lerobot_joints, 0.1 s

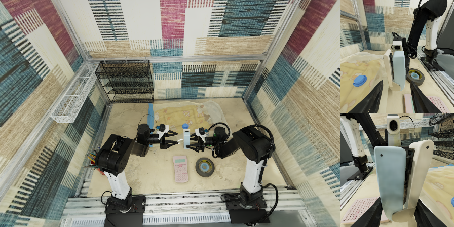R joints 20 112 33 71 -68 -2, 289 -35 117, 5 100 -5, 99 -5 -12, 55. L joints -19 104 36 62 71 2, 292 37 161, 1 -100 -4, -100 -1 6, 54. Camera -122 65 874, 64 0 -77, -3 -100 -2
{"right_j1.pos": 19.8, "right_j2.pos": 111.9, "right_j3.pos": 33.0, "right_j4.pos": 71.1, "right_j5.pos": -67.8, "right_j6.pos": -1.6, "right_grip.pos": 58, "left_j1.pos": -19.0, "left_j2.pos": 103.7, "left_j3.pos": 36.1, "left_j4.pos": 62.1, "left_j5.pos": 70.6, "left_j6.pos": 2.3, "left_grip.pos": 58}

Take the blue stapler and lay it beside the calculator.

{"right_j1.pos": 20.2, "right_j2.pos": 112.8, "right_j3.pos": 34.1, "right_j4.pos": 77.2, "right_j5.pos": -69.9, "right_j6.pos": -1.2, "right_grip.pos": 51, "left_j1.pos": -19.1, "left_j2.pos": 103.1, "left_j3.pos": 35.3, "left_j4.pos": 66.6, "left_j5.pos": 71.6, "left_j6.pos": 0.5, "left_grip.pos": 58}
